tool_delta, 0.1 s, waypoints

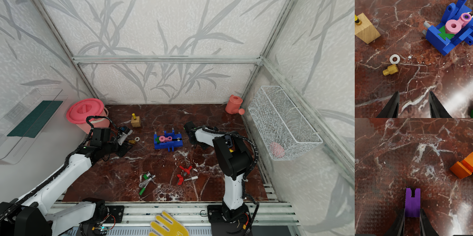R 200 767 437, 59 73 35, 49 2 -87, 20. L -270 671 360, 37 75 55, 83 0 -56, 36. Camera 797, 0 77 64, 100 0 0

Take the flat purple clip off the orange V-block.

R498500502500500500489 L500500500500500500501
